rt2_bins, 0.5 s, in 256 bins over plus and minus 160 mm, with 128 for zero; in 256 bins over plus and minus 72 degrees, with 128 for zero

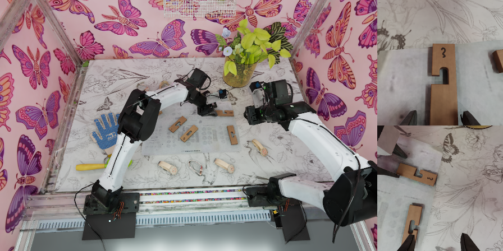R 294 -241 138, 53 15 -83, 26 -96 0, 46. L 386 -120 25, -5 -70 -72, -100 5 2, 45. Camera -130 30 825, 48 -3 -88, -4 -100 1

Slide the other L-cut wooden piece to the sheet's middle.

0 129 127 129 128 128 127 132 128 128 128 128 128 128 132
